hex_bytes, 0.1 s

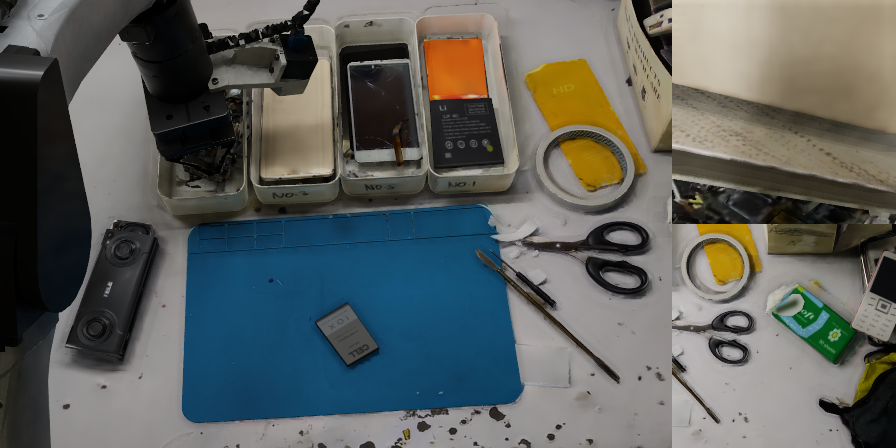R 286 382 272, 1 87 48, 100 0 -1, 93. L -149 657 453, 5 100 2, 25 1 -97, 69. Camera 704, -4 88 48, 100 4 0

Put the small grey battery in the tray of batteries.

8008008008008008000008168B47D08088267BE445
